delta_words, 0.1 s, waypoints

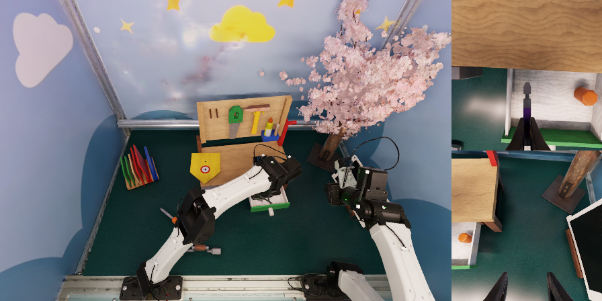R 378 677 394, -6 70 71, 100 0 8, 43. L 134 752 418, -7 94 35, 98 1 18, 7. Camera 897, 1 77 63, 100 -1 0

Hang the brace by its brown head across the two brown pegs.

R left 1 away 1 tipaway 1 open 1 L left 12 up 25 near 2 tipaway 0 close 7
